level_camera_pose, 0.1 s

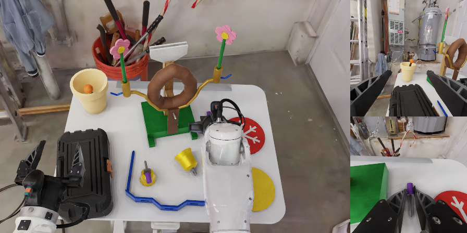R 134 855 577, -3 64 77, 100 0 4, 13. L -247 690 371, 8 2 100, 99 -8 -8, 86. Camera 868, 3 83 56, 100 -3 0
R534714394497564577600500504013 L438672343508502600599492492086

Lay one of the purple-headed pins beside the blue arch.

R534713394497564577600500504000
